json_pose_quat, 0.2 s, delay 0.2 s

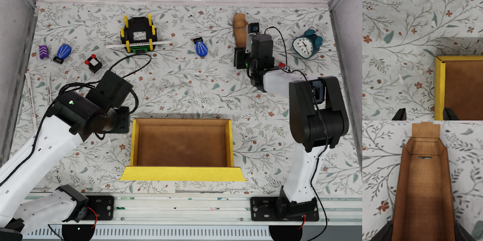R 542 -222 18, 79 7 -61, 10 -99 2, 61. L 226 183 157, 28 -1 -96, -2 -100 1, 36. Camera -6 11 867, 31 -1 -95, 1 -100 1
{"right": {"position": [0.542, -0.222, 0.018], "rotation": [0.014, -0.897, -0.051, -0.439], "gripper": 0.061}, "left": {"position": [0.226, 0.183, 0.157], "rotation": [0.005, 0.990, -0.009, 0.140], "gripper": 0.036}}

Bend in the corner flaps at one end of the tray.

{"right": {"position": [0.538, -0.222, 0.012], "rotation": [0.013, -0.902, -0.051, -0.428], "gripper": 0.053}, "left": {"rotation": [0.005, 0.990, -0.010, 0.140]}}
